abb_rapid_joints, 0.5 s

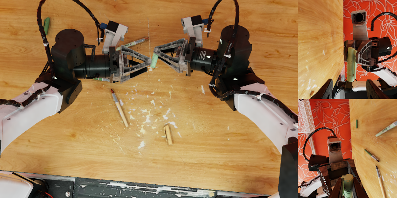R joints 20 111 62 29 -58 73, 392 -6 153, 16 97 -18, -5 -17 -98, 16. L joints -20 103 50 33 59 -71, 355 27 153, 18 -97 -18, 0 -18 98, 55. Camera 157 -4 754, 18 2 -98, 9 -100 0
T_ROB_R: MoveAbsJ [20.1,110.8,61.8,28.7,-58.4,73.5], vmax, fine, tool0;
T_ROB_R: g_MoveTo 15.9;
T_ROB_L: MoveAbsJ [-19.8,103.3,50.1,32.8,58.7,-70.8], vmax, fine, tool0;
T_ROB_L: g_MoveTo 55.3;

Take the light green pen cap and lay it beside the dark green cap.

T_ROB_R: g_MoveTo 0.0;
T_ROB_L: MoveAbsJ [-22.3,106.1,52.7,34.8,55.1,-72.3], vmax, fine, tool0;
T_ROB_L: g_MoveTo 25.5;
